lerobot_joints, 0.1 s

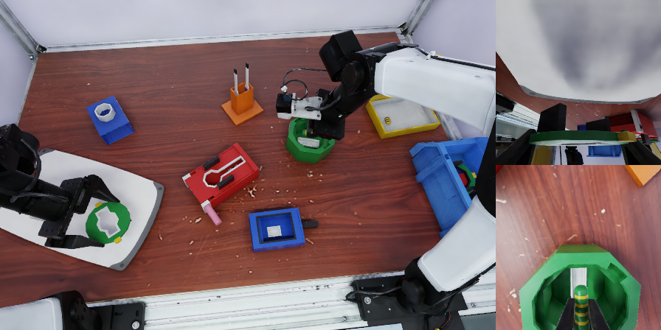R joints 14 105 74 -47 -11 -60, 360 -174 58, 14 24 -96, 96 -26 8, 11. L joints 14 82 49 -71 28 -60, 182 270 75, -11 -49 -87, 97 -23 0, 82. Camera 10 11 617, 44 -5 -90, -9 -100 0
{"right_j1.pos": 14.0, "right_j2.pos": 104.9, "right_j3.pos": 73.7, "right_j4.pos": -46.8, "right_j5.pos": -11.1, "right_j6.pos": -60.0, "right_grip.pos": 12, "left_j1.pos": 13.5, "left_j2.pos": 82.3, "left_j3.pos": 49.3, "left_j4.pos": -71.0, "left_j5.pos": 27.6, "left_j6.pos": -60.3, "left_grip.pos": 86}

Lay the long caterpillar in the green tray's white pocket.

{"right_j1.pos": 13.6, "right_j2.pos": 109.0, "right_j3.pos": 74.6, "right_j4.pos": -46.6, "right_j5.pos": -11.3, "right_j6.pos": -59.4, "right_grip.pos": 7, "left_j1.pos": 13.5, "left_j2.pos": 82.3, "left_j3.pos": 49.3, "left_j4.pos": -71.0, "left_j5.pos": 27.6, "left_j6.pos": -60.3, "left_grip.pos": 79}
